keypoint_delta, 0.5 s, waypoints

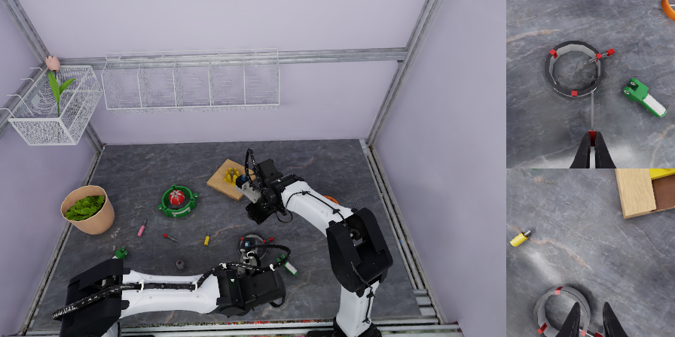R -5 803 462, -40 90 18, 66 15 73, 23. L 0 814 284, 18 76 62, 98 -13 -11, 7. Camera 888, 0 78 63, 100 1 0

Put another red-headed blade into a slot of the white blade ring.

R456507486621532440576519471 L491552493471500509484492508
